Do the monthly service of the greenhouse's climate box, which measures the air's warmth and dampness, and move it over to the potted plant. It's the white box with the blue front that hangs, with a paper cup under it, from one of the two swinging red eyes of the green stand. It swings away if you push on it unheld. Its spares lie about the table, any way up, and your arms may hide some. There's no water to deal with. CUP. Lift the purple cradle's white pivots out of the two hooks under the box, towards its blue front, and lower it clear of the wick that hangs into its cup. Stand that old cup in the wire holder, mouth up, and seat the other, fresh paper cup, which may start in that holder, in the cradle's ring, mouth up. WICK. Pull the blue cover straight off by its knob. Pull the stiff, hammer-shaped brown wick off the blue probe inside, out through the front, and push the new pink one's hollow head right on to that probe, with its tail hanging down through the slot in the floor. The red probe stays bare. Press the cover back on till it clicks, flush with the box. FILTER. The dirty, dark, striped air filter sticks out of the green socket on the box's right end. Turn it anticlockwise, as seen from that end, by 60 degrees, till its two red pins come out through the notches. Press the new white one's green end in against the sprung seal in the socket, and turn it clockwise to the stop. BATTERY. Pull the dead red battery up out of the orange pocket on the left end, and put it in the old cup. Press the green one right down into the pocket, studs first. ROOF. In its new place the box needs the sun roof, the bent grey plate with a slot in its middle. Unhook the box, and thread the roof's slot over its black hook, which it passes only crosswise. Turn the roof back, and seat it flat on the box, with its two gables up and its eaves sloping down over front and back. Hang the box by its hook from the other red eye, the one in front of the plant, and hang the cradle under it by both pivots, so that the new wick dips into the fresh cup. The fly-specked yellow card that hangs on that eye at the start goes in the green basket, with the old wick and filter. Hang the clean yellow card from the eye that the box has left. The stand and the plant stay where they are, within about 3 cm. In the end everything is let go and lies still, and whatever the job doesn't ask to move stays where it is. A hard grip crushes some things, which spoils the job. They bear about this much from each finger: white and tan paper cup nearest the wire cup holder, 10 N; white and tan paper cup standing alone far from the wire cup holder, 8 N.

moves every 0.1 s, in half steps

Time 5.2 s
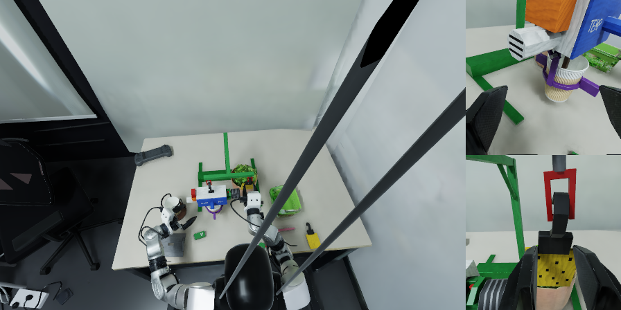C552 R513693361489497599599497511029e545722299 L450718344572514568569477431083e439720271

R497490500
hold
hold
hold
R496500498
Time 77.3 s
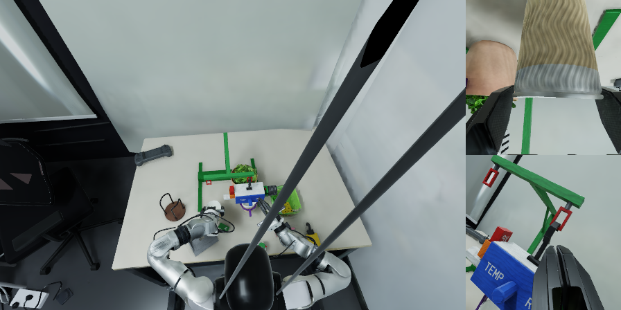C552 R521690343440464571574441533000e585705281 L478734347502569572400506498069e439686293

L551524527506522503500
L542520529507518502500
L542520529507518502500
L531516526506512503500
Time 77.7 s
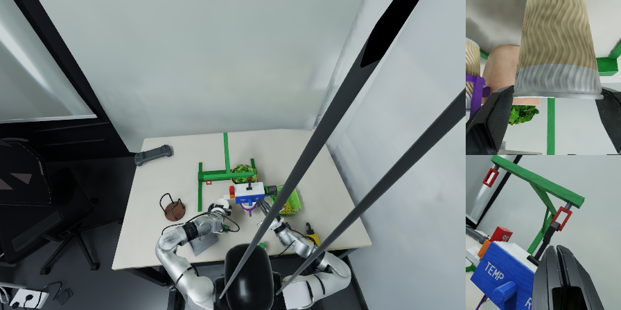C552 R521690343440464571574441533000e585705281 L485737352510567574401504510069e444689298

L525512518504510502500
L512514511
L505516506
L506518503
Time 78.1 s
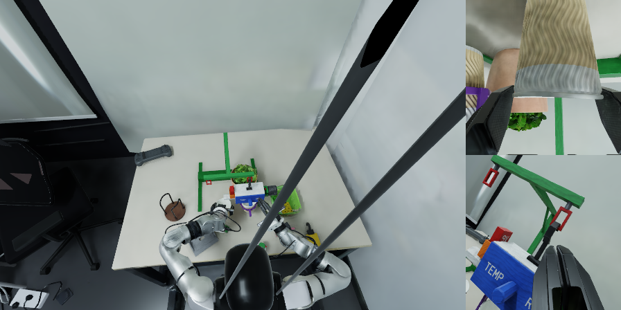C552 R521690343440464571574441533000e585705281 L487741353511566574401502513069e446691300

L506516503
L504514502
L506514503
L506514503
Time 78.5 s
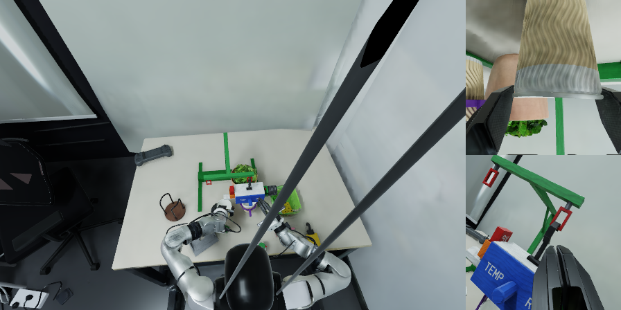C552 R521690343440464571574441533000e585705281 L487744353511566574401502513069e447692300

L504508502
hold
L504500499501502499514
L504500499501502499513
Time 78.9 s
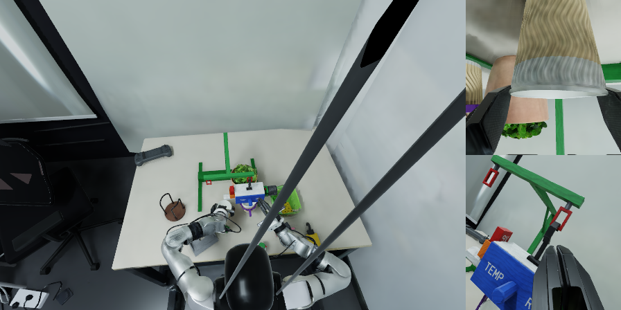C552 R521690343440464571574441533000e585705281 L487744354511566575401502513077e447693300

L504500499501502499508
hold
hold
hold
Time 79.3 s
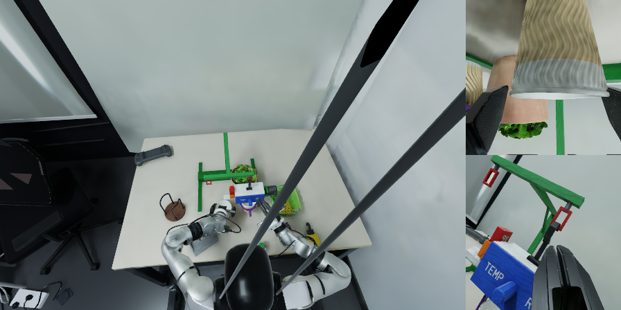C552 R521690343440464571574441533000e585705281 L487745354511565575401502513081e446693300

hold
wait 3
L495480477
L492462456
L494466457
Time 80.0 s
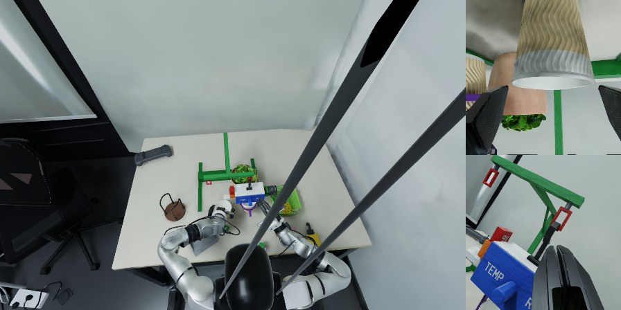C552 R521690343440464571574441533000e585705281 L486741350511565576401502513081e444692298

L507470469499498487500
L508472479501496477500
L505470485503492468495
L506476486502492463495
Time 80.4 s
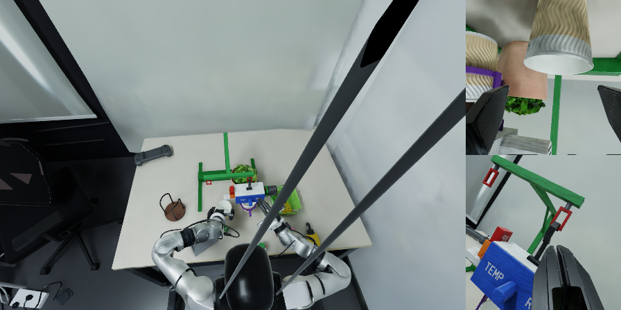C552 R521690343440464571574441533000e585705281 L487736346517562577402514511079e440691294

L509478492501490459495
L507478496501490456495
L506480500501490453495
L504482502501490453495
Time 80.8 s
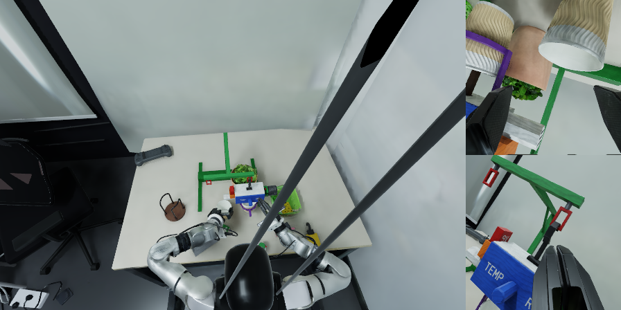C552 R521690343440464571574441533000e585705281 L489733346528555579408539505072e437692290

L504484502501492453495
L504484502501492453495
L503484503501492453495
L503484503501492453495
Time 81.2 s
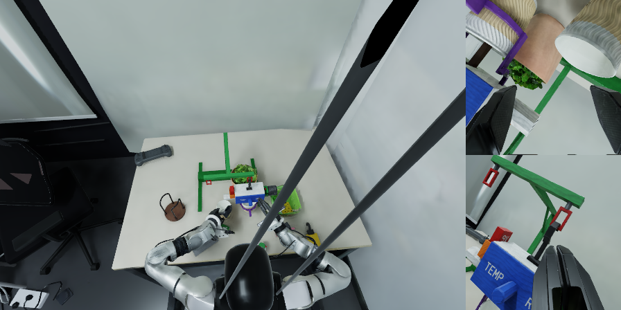C552 R521690343440464571574441533000e585705281 L491730346538546580422562502065e435695287

L501482501501492453495
L501482501501492453495
L500480500501492453495
L499480501499492455495
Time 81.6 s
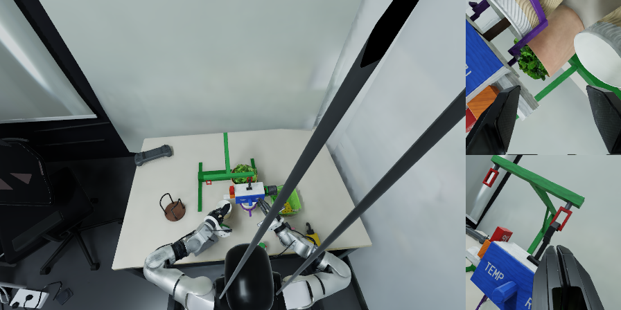C552 R521690343440464571574441533000e585705281 L492727346545534583442581499058e434698284

L499478501499492455495
L499478501499492455495e497524484
R504498496508502485500 L496478501501492453495e498524483
R509494492513504472500 L498472504501492453500
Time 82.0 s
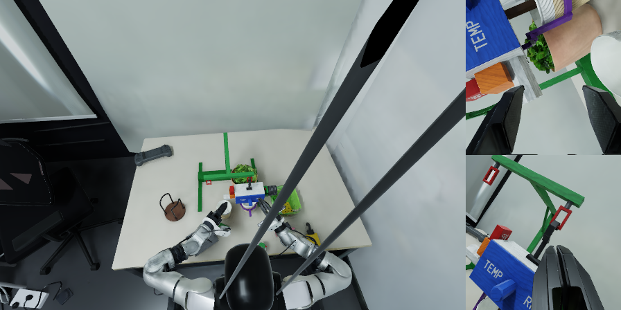C552 R522690343439466571572438531000e586704280 L492723347548521585465594497052e433701281

R512490489516504461500 L495470510501492453500
R509488489516504464500 L494476511499492457500
R506490492511502474500 L492484510499494469500
R505492493509502481500 L494488508498496474500
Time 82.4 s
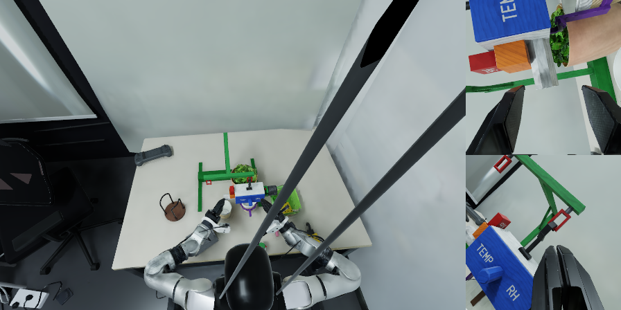C552 R523688341434473570558423525000e588695278 L491717349548509587487599497051e433703281

R506492495508502482500 L495490510498498477500
R506494495509502481500 L495492510497498476500
R506494495509502481500 L495490510497498476500
R504496496506502486500 L497496506498498483500
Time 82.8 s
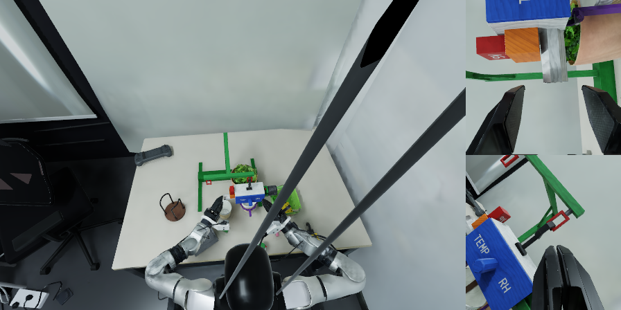C552 R524688340432477570549415520000e589691277 L490715351547503588500600496051e434705281

R501496499505502493500 L500498503498500491500
hold
hold
hold
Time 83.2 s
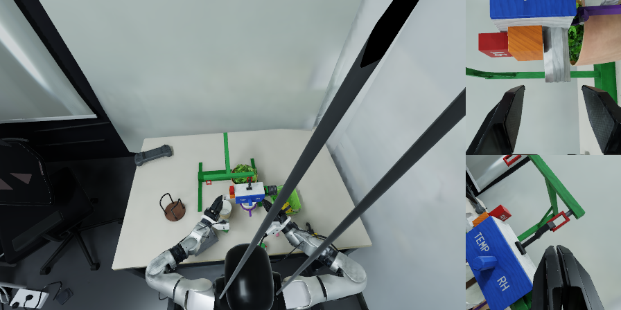C552 R524688340432478570548414519000e589690276 L490715351547502588502600496051e434705281

hold
L512504513499500496500
L523506522500500494500
L527508527503500494500
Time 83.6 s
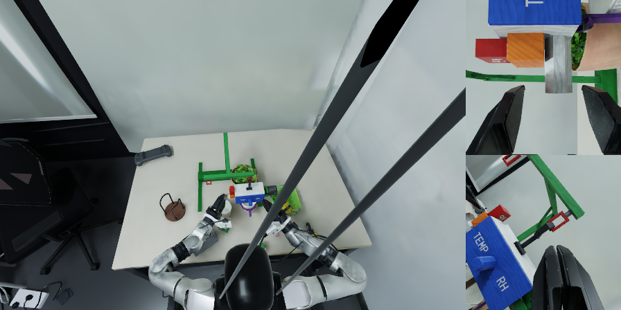C552 R524687340432477570548414519000e589690276 L492715353548501588506600496051e436707283

L517510522
L512504519
L509500516
L511500515
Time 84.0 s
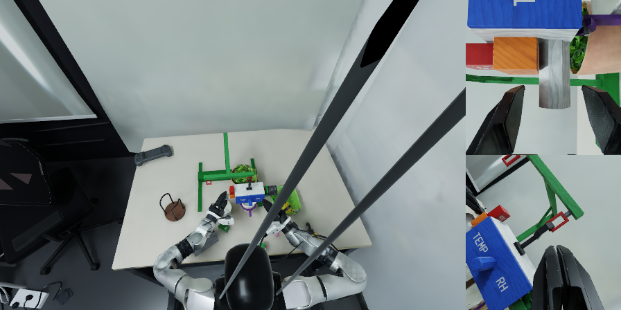C552 R524687340432477570548414519000e589690276 L494716357546500589506600497051e439709286

L512500513
L512500513
L512500513
L509500510
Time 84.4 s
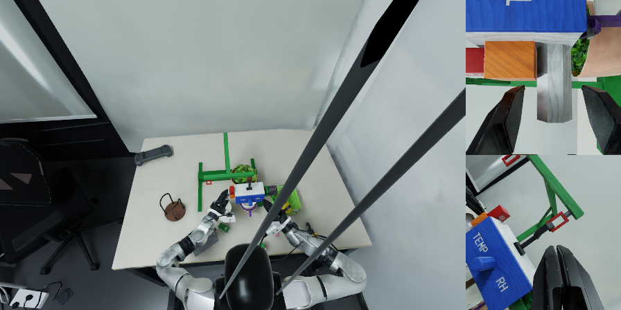C552 R524687340432477570548414519000e589690276 L496716359546500589506600496051e440709288

L507500505
L504498502
L504498499503504500460
L504496499503504500460
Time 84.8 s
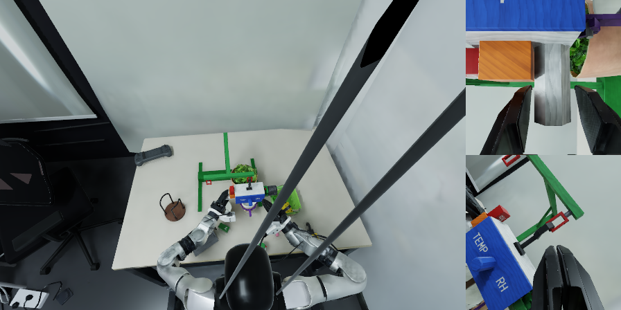C552 R524687340432477570548414519000e589690276 L496716359547500588506600497031e441709288

L504496499503502500462
L501502501499500501477
L500502500499500501477
L501502499500500500477
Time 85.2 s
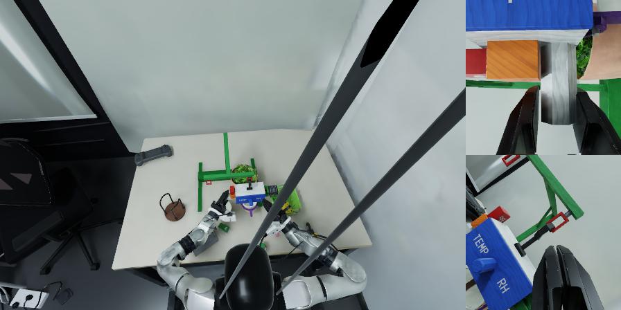C552 R524687340432477570548414519000e589690276 L496715360548499588506600498024e441709289

hold
hold
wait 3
L499494499
L497484497
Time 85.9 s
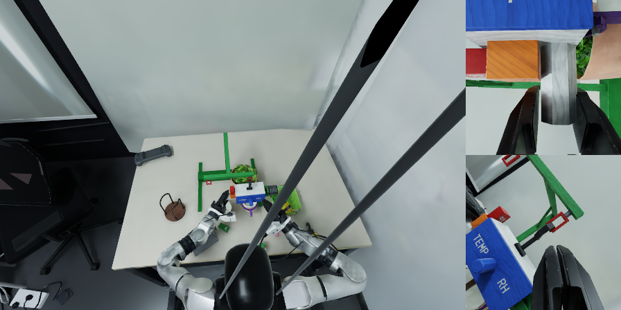C552 R524687340432477570548414519000e589690276 L496715359547499588506600498024e440709289

L496476498
L493468501
L496470501
L497474503
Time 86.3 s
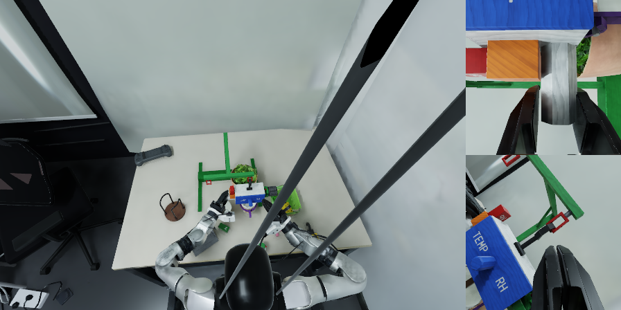C552 R524687340432477570548414519000e589690276 L496715359548503588504600495024e439708288

L498474504506500495490
L498474504506500495490
L498474504507500496490
L496474504507498496490
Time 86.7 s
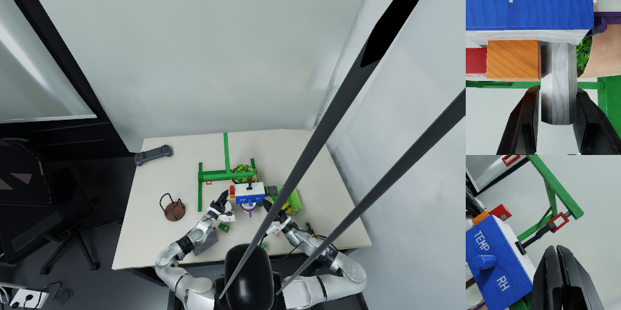C552 R524687340432477570548414519000e589690276 L495714359548503588504600495024e439708288

L497480503506498497490
L499486501
L501492501
L500496500
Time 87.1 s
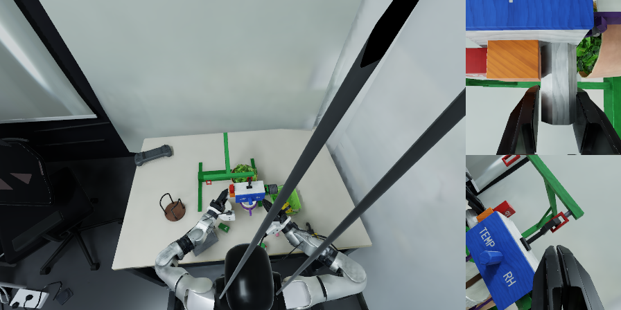C552 R524687340432477570548414519000e589690276 L495712359547500588505600497024e439707288

hold
hold
hold
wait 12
L500500494
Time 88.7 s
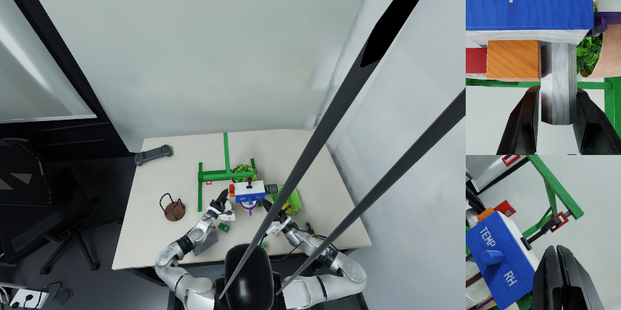C552 R524687340432477570548414519000e589690276 L495711359547500588505600497024e439707288

L501500489
L501502489
L499502487
L501502486
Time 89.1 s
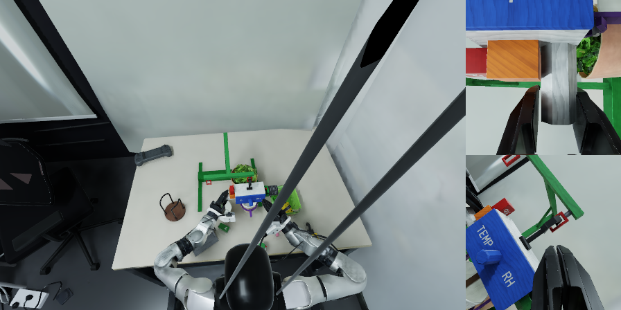C552 R524687340432477570548414519000e589690276 L496711357547500588506600497024e439707287

L499502487
L502500487
L501502486
L501502489
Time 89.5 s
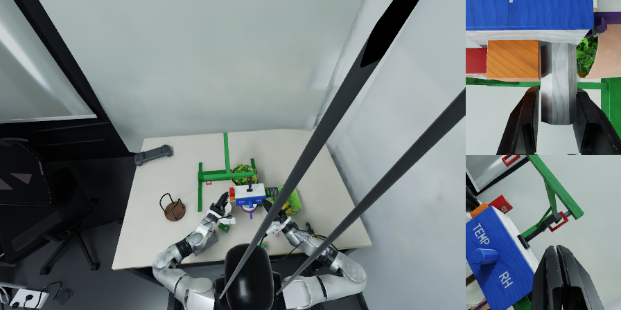C552 R524687340432477570548414519000e589690276 L496711355547500588506600496024e438707286

L501502486
L501500486
L499500487
L502500493
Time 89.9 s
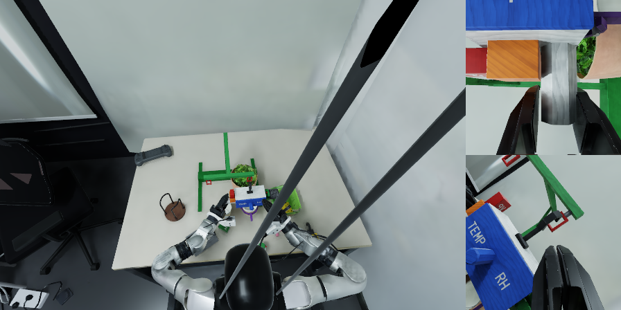C552 R524687340432477570548414519000e589690276 L496711353547500588506600496024e437707285

hold
hold
hold
L501504499
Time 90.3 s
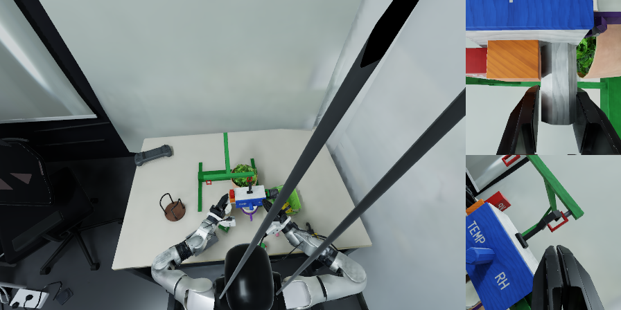C552 R524687340432477570548414519000e589690276 L496711353547500588506600497024e437707285

hold
hold
hold
R504518499485504508533
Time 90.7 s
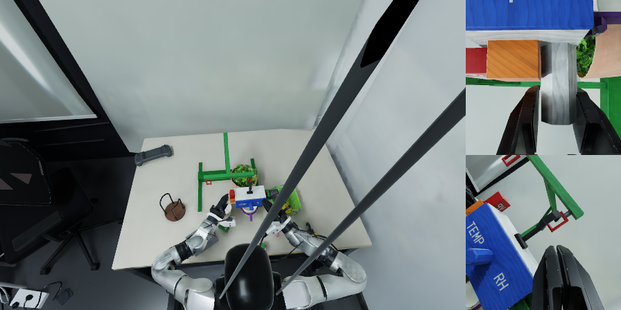C552 R524687340432477570548414519005e589690276 L496711353547500588506600497024e437707285

R507538499474510516533
R509554498463514522523
R506560497461514522505
R507562496459516523500
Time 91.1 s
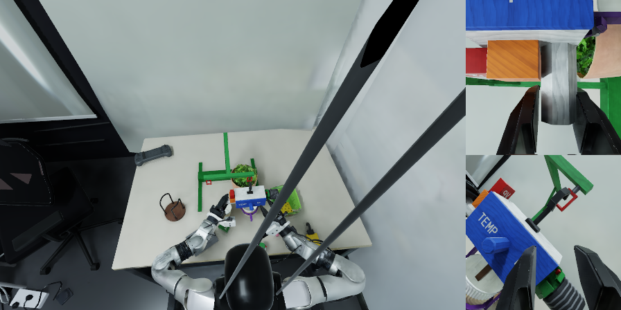C552 R526695341441483579560425529032e589693276 L496711353547500588506600497024e437707285

R507562496459516523500
R506564495459514523500
R506562495459514523500
R507564493459514523500
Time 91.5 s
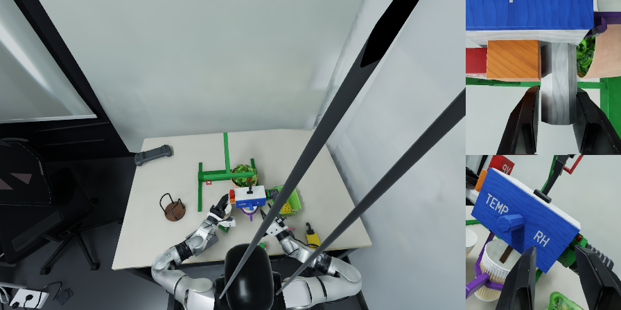C552 R528704341451493587573443537032e588698276 L496711353547500588506600497024e437707285

R506564492458514522500
R506564492458514522500
R505562490459512523500
R505562490461512522500 L524500481486494496490
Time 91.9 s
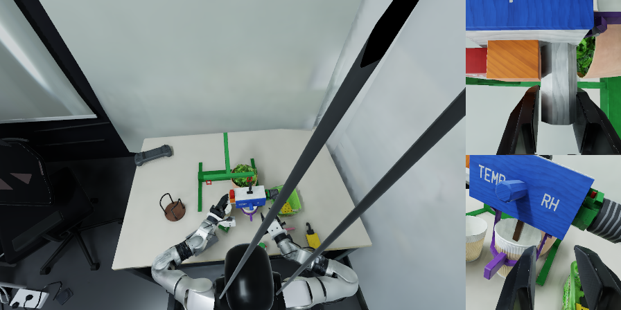C552 R530714341459507591584463540032e587702275 L496712353546501589506600496024e438708285

R505560490462512521500 L546500467475488493490
R503544492472510514500 L544496465478490493490
R503546492471510516500 L538504479476488500490
R503548492471510516500 L527520494471484504490
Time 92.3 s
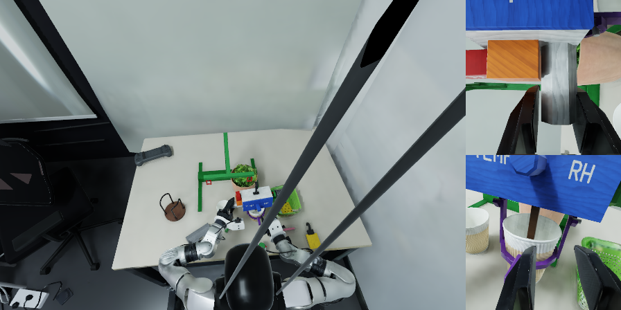C552 R531722341465518592590479539032e587706275 L504712349541514590509598480024e442710290

R502544493472508514500 L526520496476488503490
R500536492480506510500 L510516508483490502490
R500528492484504509500 L495510521487488501490
R500526492485502508500 L497506524489492499490
